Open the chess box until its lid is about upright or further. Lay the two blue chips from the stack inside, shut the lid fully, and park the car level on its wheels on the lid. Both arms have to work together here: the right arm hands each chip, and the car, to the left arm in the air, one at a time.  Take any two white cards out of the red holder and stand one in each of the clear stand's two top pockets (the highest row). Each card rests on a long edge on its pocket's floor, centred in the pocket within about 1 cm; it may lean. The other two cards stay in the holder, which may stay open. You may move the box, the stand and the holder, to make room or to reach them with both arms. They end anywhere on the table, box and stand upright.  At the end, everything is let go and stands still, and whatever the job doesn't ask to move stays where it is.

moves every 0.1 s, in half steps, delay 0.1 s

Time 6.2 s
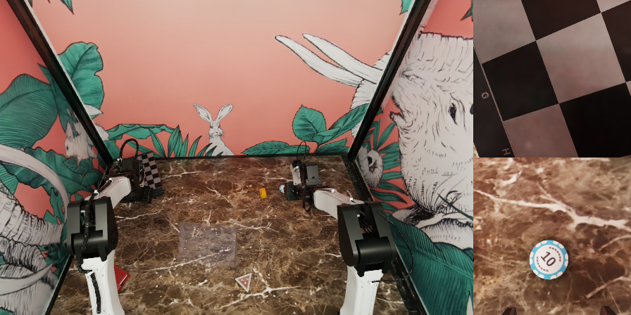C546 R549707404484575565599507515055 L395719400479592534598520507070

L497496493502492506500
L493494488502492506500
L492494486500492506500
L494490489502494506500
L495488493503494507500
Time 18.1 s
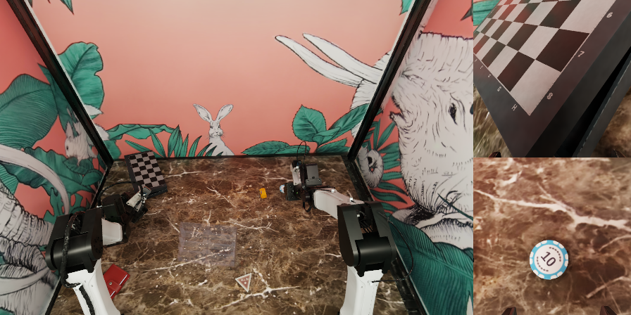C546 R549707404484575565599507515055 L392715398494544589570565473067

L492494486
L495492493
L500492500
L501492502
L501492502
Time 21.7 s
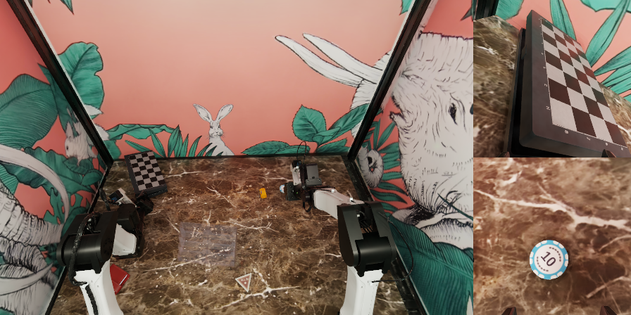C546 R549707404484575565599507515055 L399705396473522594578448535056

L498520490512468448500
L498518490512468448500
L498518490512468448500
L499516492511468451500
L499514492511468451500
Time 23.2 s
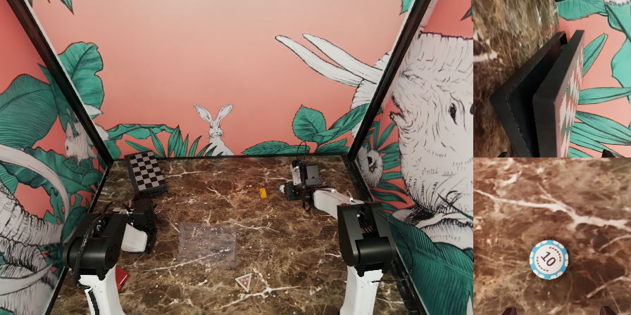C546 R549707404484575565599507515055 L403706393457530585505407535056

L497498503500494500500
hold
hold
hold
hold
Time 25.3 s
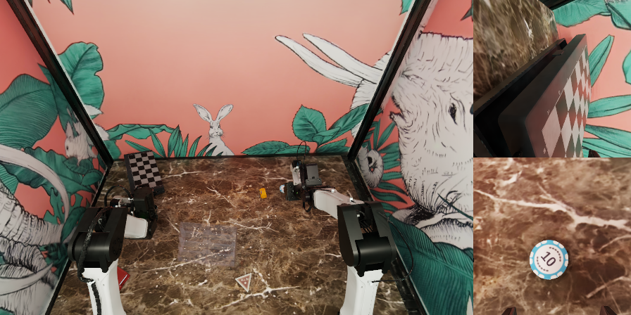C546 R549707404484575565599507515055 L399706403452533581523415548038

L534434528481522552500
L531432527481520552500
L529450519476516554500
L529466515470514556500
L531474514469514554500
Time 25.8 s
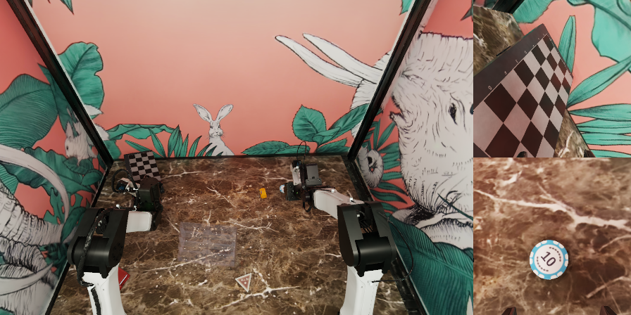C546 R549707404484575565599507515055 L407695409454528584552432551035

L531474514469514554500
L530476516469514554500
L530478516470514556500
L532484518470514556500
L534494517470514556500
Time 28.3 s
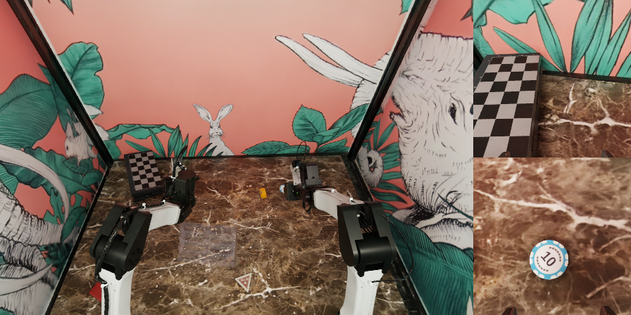C546 R549707404484575565599507515055 L433692410453527584588523542056

L502494478
L502490482506498498500
L499490487507498495500
L496490491507498495500
L495490493505500496500
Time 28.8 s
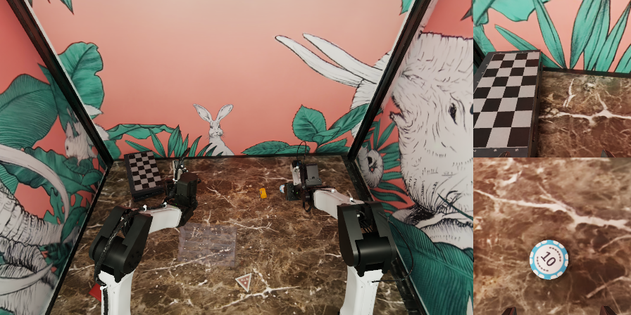C546 R549707404484575565599507515055 L434692408453527584588523542056

L495490493506500498500
L495490493506500498500
L497492497
L497494499
hold
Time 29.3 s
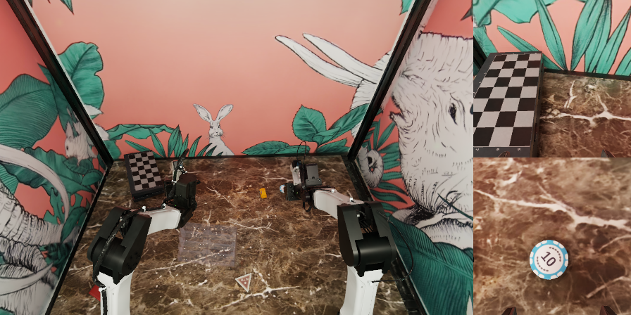C546 R549707404484575565599507515055 L434691407453526584588521543056

hold
hold
hold
hold
L484502491505496485500
L466504485513494472500
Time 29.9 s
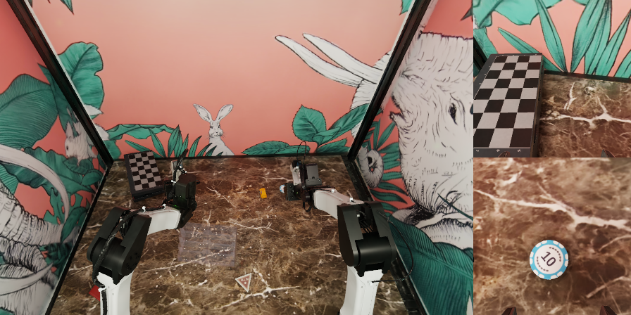C546 R549707404484575565599507515055 L434691407453526584588520543056

L455502478519492459500
L446500482525490452500
L447498484528490449492
L453500484529492446492
L456500485527494447495
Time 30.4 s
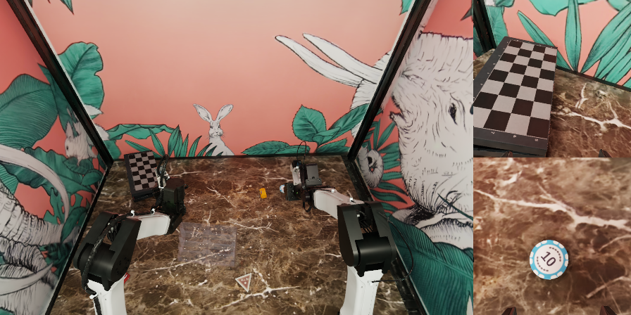C546 R549707404484575565599507515055 L424691401453527584586492551048

L456500485527494447500
L456498485529494446500
L456502485529494446500
L459508488527494447500
L463512493527494447500
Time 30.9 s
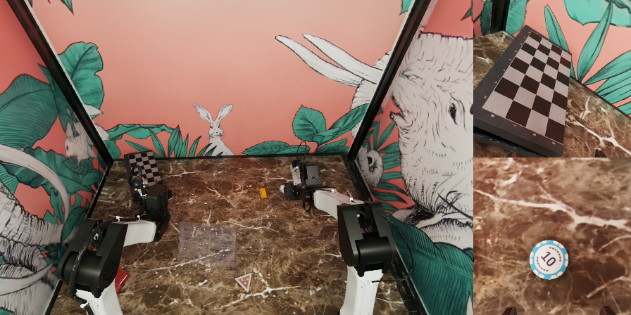C546 R549707404484575565599507515055 L413692396455528585574458553048

L469520497527492447500
L471526498527492447500
L472532500527490447500
L473544502525490448500
L471554502521490447500
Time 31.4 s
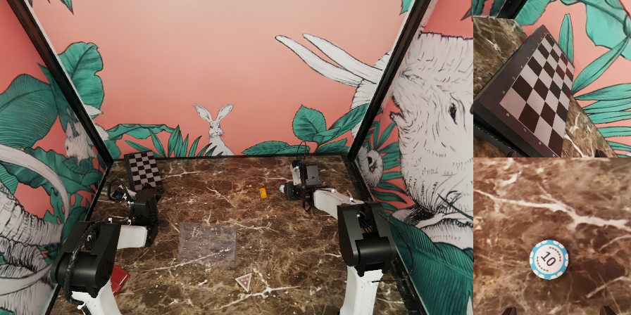C546 R549707404484575565599507515055 L406693395457526586551428547048

L472566500519490448500
L472564500518490451500
L477558500515492456500
L481550501513494461500
L490540502507498474500
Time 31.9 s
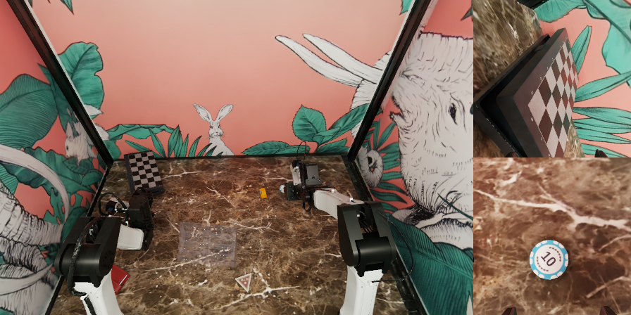C546 R549707404484575565599507515055 L401700394458528586525412540048

L492538501505498479500
L492542501503498480500
L489548498501498480500
L486550497501498480500
L486550497501498480500
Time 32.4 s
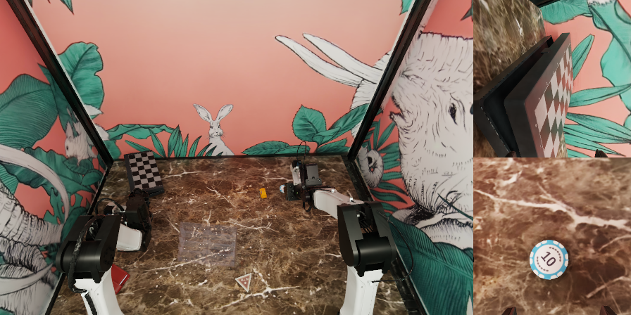C546 R549707404484575565599507515055 L399702394458527587513407535048

L490544497500498483500
L493538498498500488500
L497536499495502493500
L497536499494502496500
L497536499493502498500
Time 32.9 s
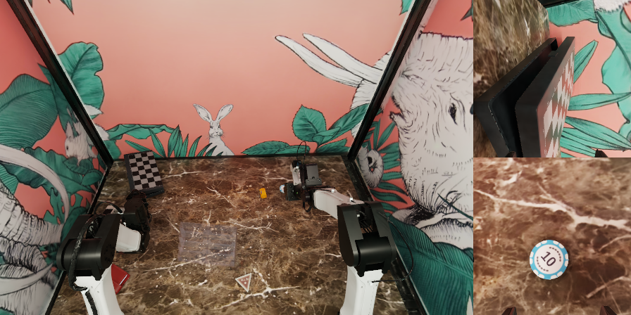C546 R549707404484575565599507515055 L398703394459526587506405532048

L497538499491502499500
L499532498491502499500
L499518498
L500506500
L500506500
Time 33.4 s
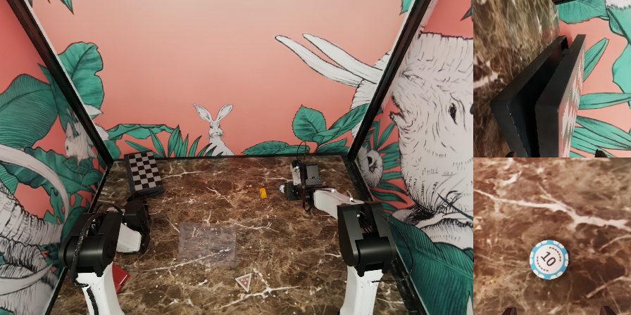C546 R549707404484575565599507515055 L397707394460529587506406534048

L500504500
L500504500
hold
hold
hold
hold
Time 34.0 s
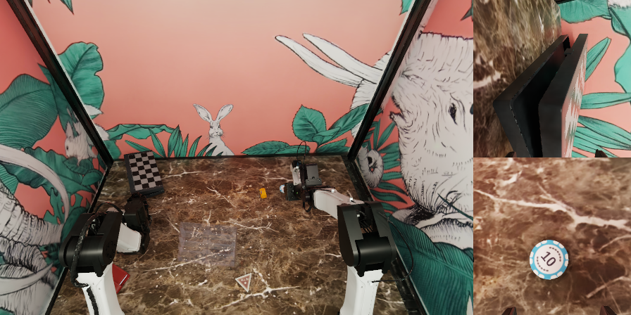C546 R549707404484575565599507515055 L397707394460530587506407535048

hold
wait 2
L492500518
L486500531
L484500532
L485498529
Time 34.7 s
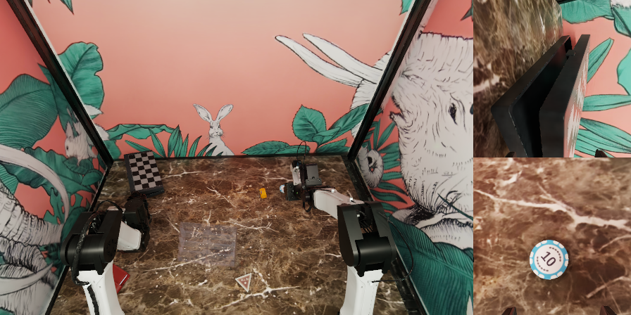C546 R549707404484575565599507515055 L396708397460530587505407535048

L489498528
L491496527
L493496520
L493498515
L493500515
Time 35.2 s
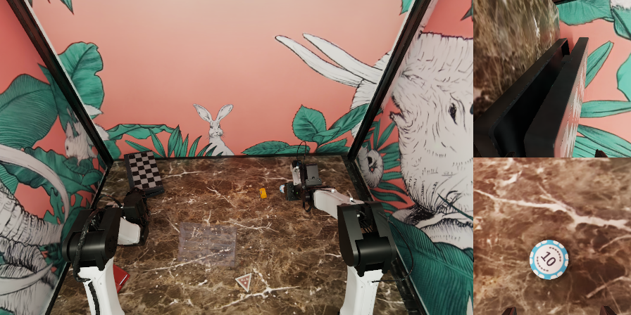C546 R549707404484575565599507515055 L394708401460530586505406535048

L492498518
L491496521
L492494518
L494496513
L497498508
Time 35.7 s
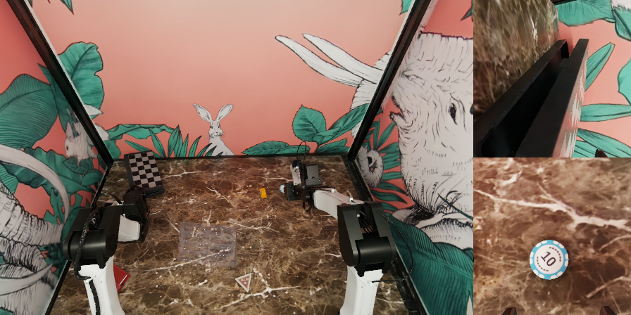C546 R549707404484575565599507515055 L393708404460531586505406535048

L498498505
L498496505
L498494505
L498494505
L498494505
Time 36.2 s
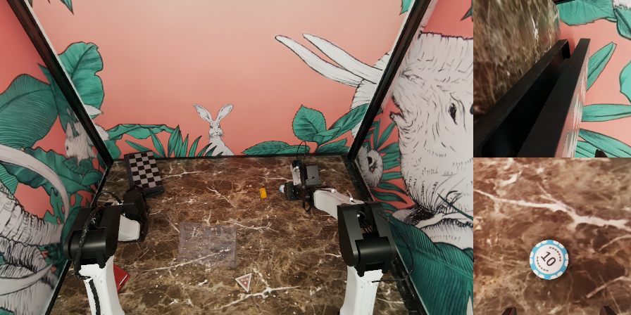C546 R549707404484575565599507515055 L393708404460531586505407535048

L499498503
hold
hold
hold
hold
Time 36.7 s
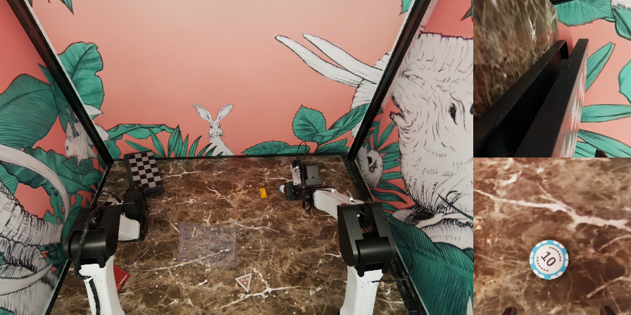C546 R549707404484575565599507515055 L393708405460531586506407536048

hold
L507482502495504515492
L512466504489508528492
L522454507483512541495
L527434509484514547500
L532422511485514551494
L536414516486514552494
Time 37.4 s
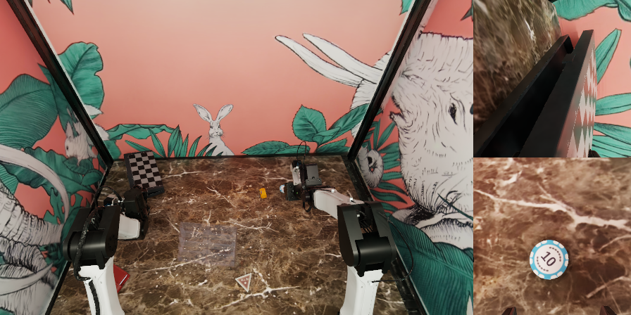C546 R549707404484575565599507515055 L394707404460534585527416547038

L538414520488516554500
L540414521488516554500
L540418521488516554500
L542422520486516554500
L545424522486516554500
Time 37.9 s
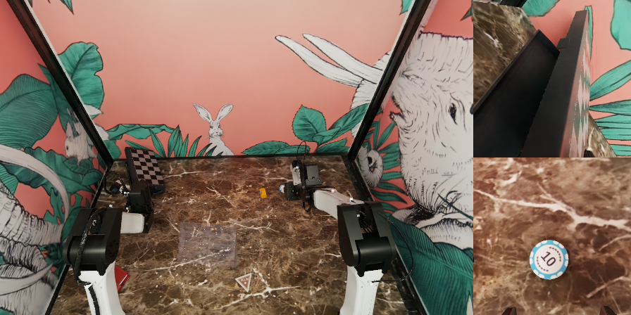C546 R549707404484575565599507515055 L401700408459533585556435552035

L546426519486514552500
L548432518486514552500
L548436518486514552500
L547442516486514552500
L546448515484514553500
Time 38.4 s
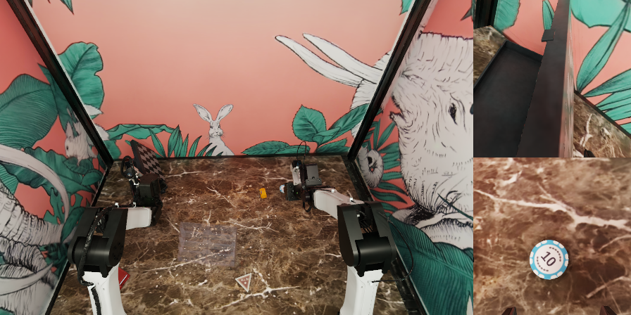C546 R549707404484575565599507515055 L409695412459530586578463550035

L544458513484512553500
L544468513482512554500
L545478513480512555500
L545492511478512553500
L545502511476512554500
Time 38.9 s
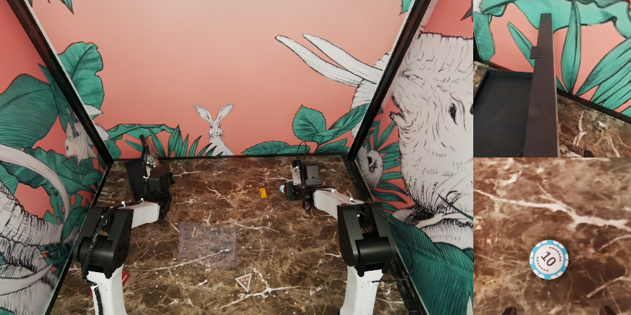C546 R549707404484575565599507515055 L418689416460526588590494543035

L542508510476510554500
L534504504483506539521
L525500499490502523521
L517498494494498513512
L513496495498498507500
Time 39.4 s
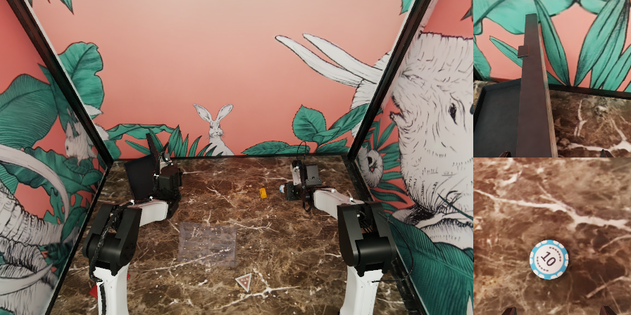C546 R549707404484575565599507515055 L423690417460526588591519536055

L521496477
L526494462
L529496453
L519484461
L514460469511496496500
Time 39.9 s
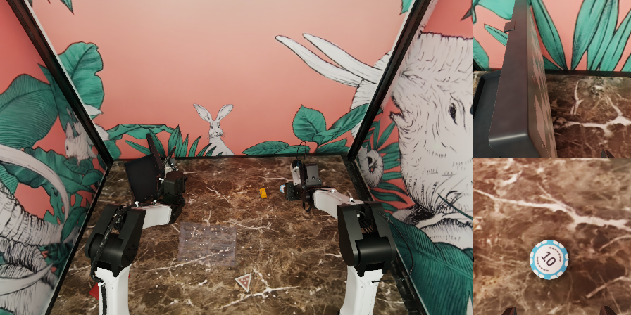C546 R549707404484575565599507515055 L427696412460531586591524534055

L509450473513494495500
L512452470513494495500
L515458471513496495500
L513464472513496495500
L511466472512496493500
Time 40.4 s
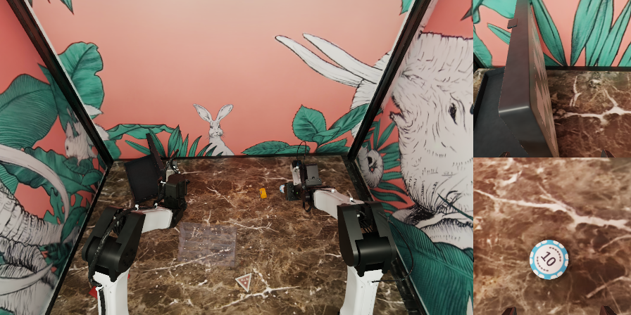C546 R549707404484575565599507515054 L429694408459529586591525534055

L509464473512496493500
L510460477512496493500
L508458482512496493500
L506460487512496493500
L504464488512496493500
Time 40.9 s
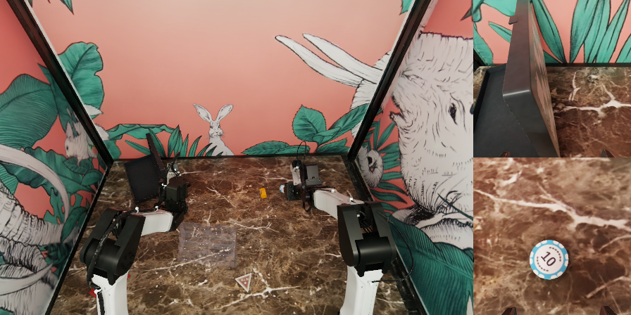C546 R549707404484575565599507515054 L430694406459529587591525534055

L504468488512496493500
L504468488512496493500
L503470492511496494500
L503476497507496497500
L499490498
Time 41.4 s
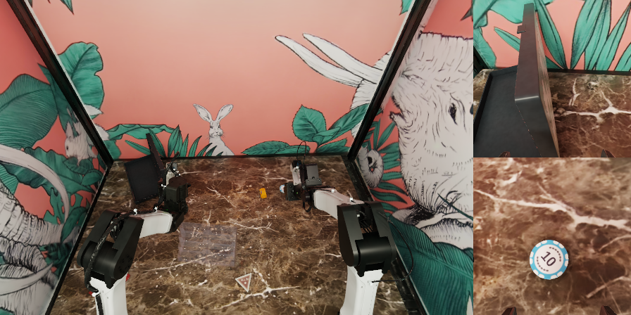C546 R549707404484575565599507515054 L430690405459526587591521537055

hold
L500504500
L500504500
L500504500
L502504499
L502504499
L500504500
L500504500
L500504500
L500504500
R493518520 L500504500
R488534535 L500504500
R484544547 L500504500
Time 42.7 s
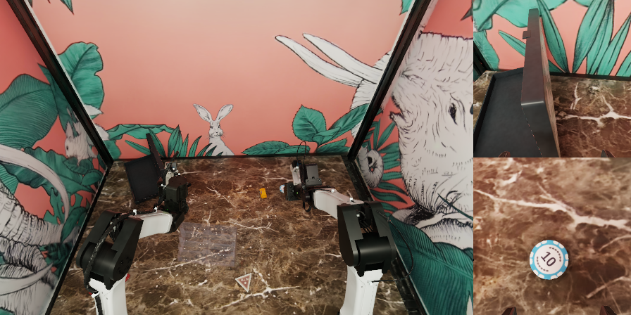C546 R549708405484575564599507516054 L430689405458525587590520538055

R484536538 L500504500
R487524533 L500504500
R489514534
R491514538 L500504500
R491518531
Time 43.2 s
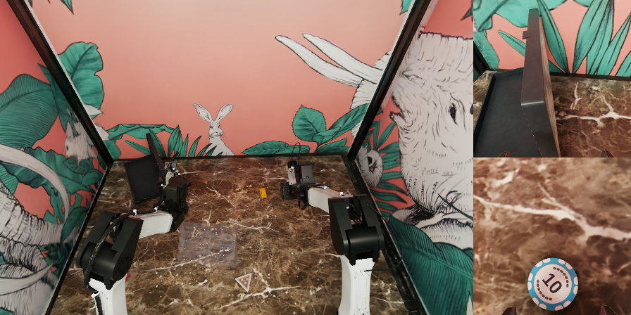C546 R546715411484575564598507516054 L430689405458525587590520538056

R492518524
R494514519
R496512519
R496514517
R496518517
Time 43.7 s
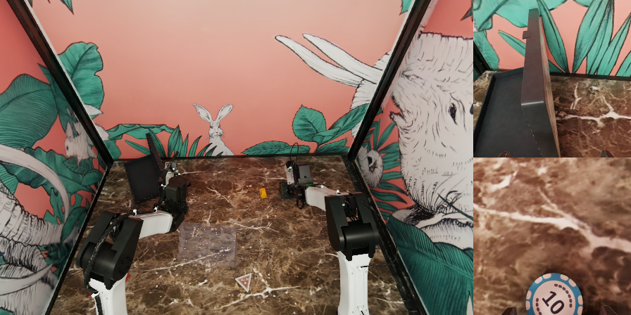C546 R546718413484575564598507517054 L430689405458525587590520538056

R497518514
R496512512
R498508511
R499508509
R499508509
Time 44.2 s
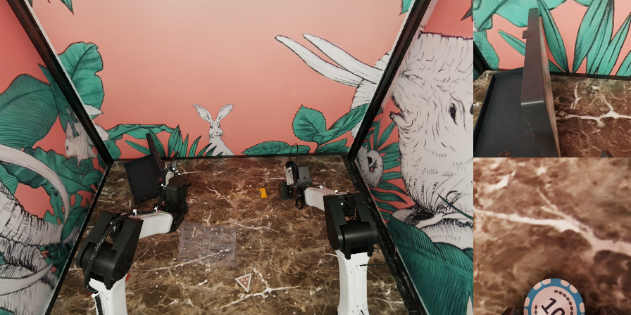C546 R546719413483575564598507517054 L430689405458525587590521538056

R497508510
R498508507
R499508503
R501508497
R500508496
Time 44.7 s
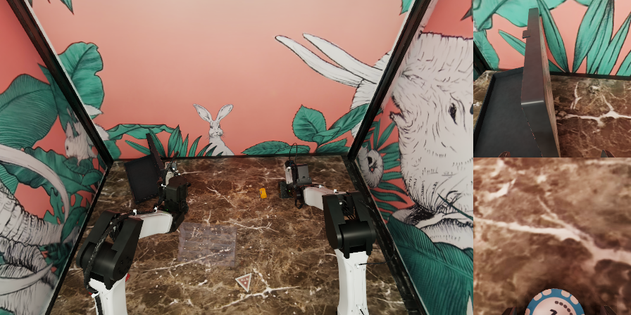C546 R545719415484574565598507516054 L430689405458525587590521538056

R500508496
R500508496
R500508496
R500508496
R500508496
R500508496
R500506496
R500504496498500501489
R500502496498500501489
R500502494496498501483
R500502494496498501488
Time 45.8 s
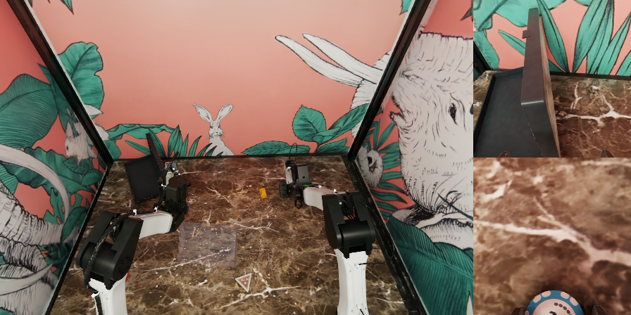C546 R545719415484574566599507515039 L430689405458525587590521538056

R500500494498498501494
R500500496497498499495
R500502496497498499495
R500500496497498499495
R500502496498500501505
R502500495
R502502495
R502502495
R503480490
R505458485
R510428464
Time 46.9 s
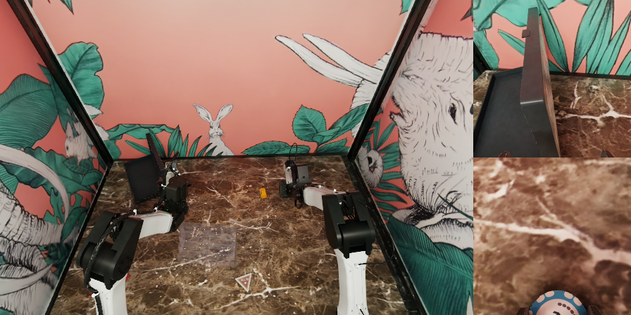C546 R545719414484575565599507515038 L430689405458526587590521538056

R514400448
R510404464506498500500
R502412495513498501500
R499436515516498503500
R500454517514498503500
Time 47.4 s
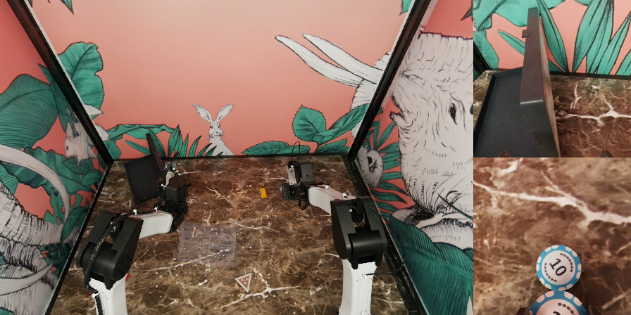C546 R546712405485579559599507515038 L430689405458526587590521538056

R499452520516498503500
R498450522518498502500
R500450523518500502500
R500454522516500503500
R500464517513500501500
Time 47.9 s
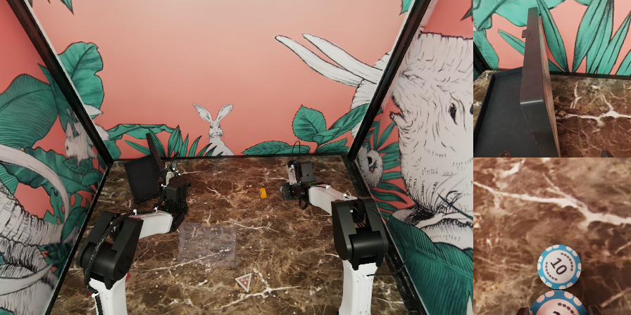C546 R546709406484577562598507516038 L430689405458526587590521538056

R500480511507500502500
R500494506
hold
hold
hold
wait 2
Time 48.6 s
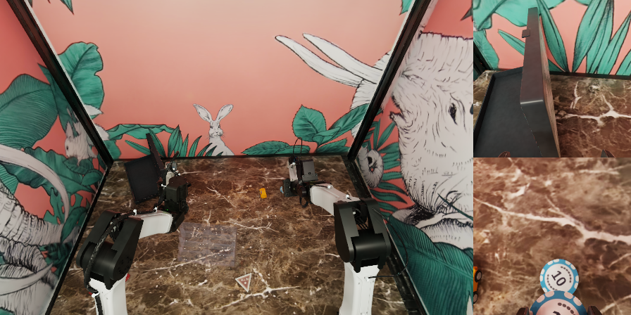C546 R546706408484575565598507516038 L430689405458526587590521538056

R501506497
R501508497
R501508497
R485502489497484497500 L519494488501512487500
R469498482495470493500 L538486475503522475500
R457492476494456489500 L552476463504528464500
